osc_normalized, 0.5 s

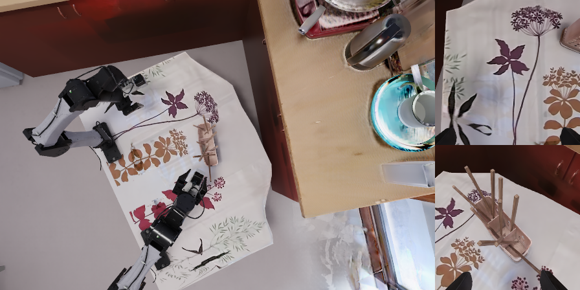R 353 -56 334, 60 49 -64, 58 -81 -7, 60. L 273 324 307, 45 -1 -89, 0 -100 1, 92. Camera 439 -45 1285, 3 6 -100, 90 -44 0

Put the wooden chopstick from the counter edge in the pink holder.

[-0.002, -0.002, -0.002, 0.001, 0.003, 0.000, -0.31, 0.000, 0.000, 0.000, 0.000, 0.000, 0.000, -1.00]
